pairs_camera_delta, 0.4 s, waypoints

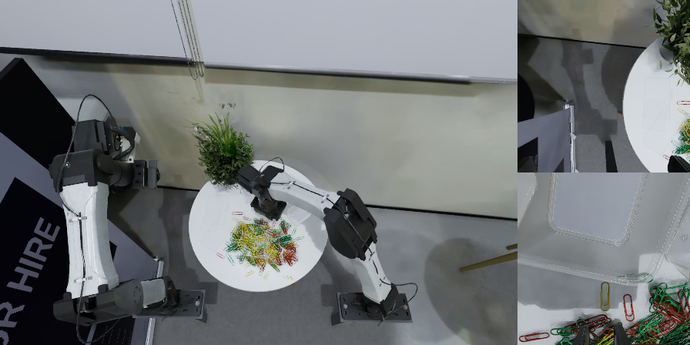R 38 141 948, 8 47 88, 85 43 -30, 19. L -315 10 731, 3 7 100, 100 -1 -3, 92. Camera 924, -2 -53 -84

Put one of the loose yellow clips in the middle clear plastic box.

R: position x=+13 y=+15 z=+32 rotation rx=-1.0 ry=+2.0 rz=-0.2 grip=+5 | L: position x=+0 y=+0 z=+0
